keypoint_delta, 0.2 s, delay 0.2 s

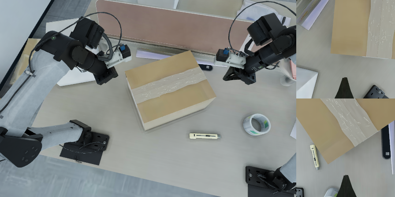R 292 539 291, -40 92 -1, 23 10 97, 0. L -126 537 303, 39 91 17, 44 -2 -90, 0. Camera 749, 0 93 36, 100 0 0

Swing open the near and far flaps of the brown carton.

R497546493500499503500499503 L507547504500500501500500501
